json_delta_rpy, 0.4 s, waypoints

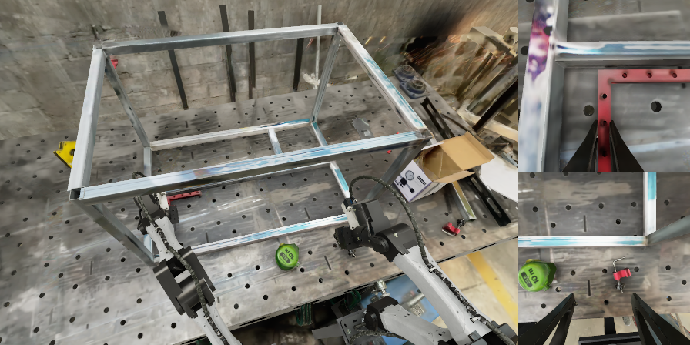R 252 -205 146, 40 -4 -91, -9 -100 0, 73. L 560 358 21, 54 -6 -84, -9 -100 1, 16. Camera 58 188 954, 52 -20 -83, -31 -95 3

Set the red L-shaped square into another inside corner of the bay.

{"right": {"position": {"x": 0.0, "y": -0.1, "z": 0.1}, "rotation": {"roll": 0.0, "pitch": 0.0, "yaw": -0.1}}, "left": {"position": {"x": 0.1, "y": 0.0, "z": -4.4}, "rotation": {"roll": -0.2, "pitch": 0.3, "yaw": 0.2}, "grip": 0.31}}
